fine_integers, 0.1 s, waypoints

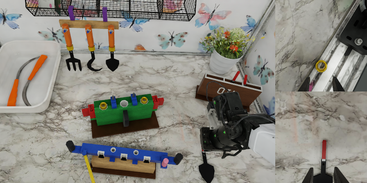R 263 -282 66, 25 0 -97, -3 -100 -1, 34. L 18 -118 46, 30 -48 -83, -86 -52 -1, 37. Camera 1 -4 698, 59 -7 -80, -3 -100 6
26298,-28204,6604,-31142,432,-3994,3434,1773,-11766,4626,23995,-13599,7500,3685

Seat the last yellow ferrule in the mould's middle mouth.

26304,-28203,6546,-31122,304,-4051,3554,2359,-12856,3717,23822,-13553,7390,3632
